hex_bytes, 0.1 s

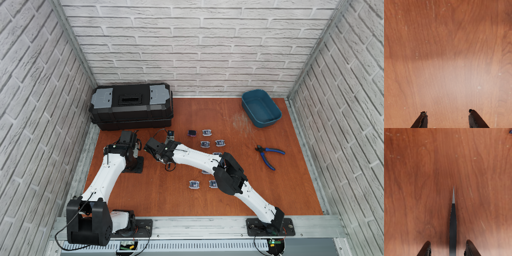R -101 945 478, -4 86 51, 99 8 -6, 36. L -239 889 378, -1 98 19, 100 2 -3, 39. Camera 987, 1 83 56, 100 -1 0

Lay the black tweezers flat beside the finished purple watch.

7D480084B7E27F17F99DF80080080080080080093E
